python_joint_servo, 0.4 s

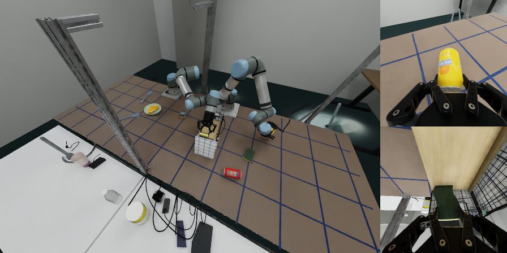R joints 136 -32 38 -134 -117 -151, 668 340 240, 69 10 -71, -13 99 2, 56. L joints -38 -114 -115 -52 130 -108, 265 802 63, -64 28 -72, 41 91 0, 67. Camera 1221 500 955, -60 -30 -74, -45 89 1
right.servo_j([2.377, -0.554, 0.658, -2.337, -2.042, -2.627])
right.gripper.move(0.056)
left.servo_j([-0.668, -1.996, -2.000, -0.905, 2.260, -1.880])
left.gripper.move(0.067)

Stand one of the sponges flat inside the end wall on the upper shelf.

right.servo_j([2.377, -0.557, 0.667, -2.353, -2.045, -2.630])
right.gripper.move(0.088)
left.gripper.move(0.026)
